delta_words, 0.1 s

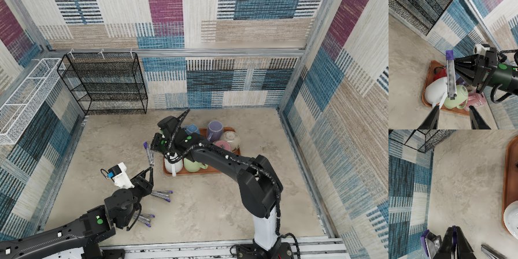R -174 689 485, -67 62 41, 71 70 10, 6. L -183 681 364, 25 19 95, 71 -70 -4, 40. Camera 883, -1 77 64, 100 2 0

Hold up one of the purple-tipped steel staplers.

R down 6 tipaway 0 close 6 L right 0 tipaway 0 close 1
